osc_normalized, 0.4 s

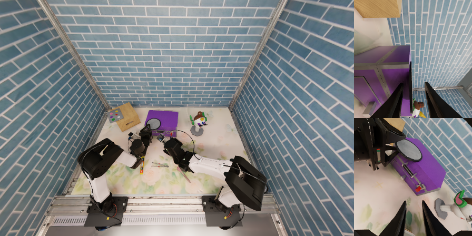R 318 -21 135, 83 30 -47, 53 -67 51, 31. L 417 121 137, 99 -12 3, -3 2 100, 41. Camera -54 -58 801, 64 -1 -77, -1 -100 1

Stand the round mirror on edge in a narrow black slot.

[0.000, 0.000, 0.000, 0.000, 0.000, 0.000, 0.30, -0.004, 0.000, -0.004, -0.003, 0.009, -0.001, 0.97]
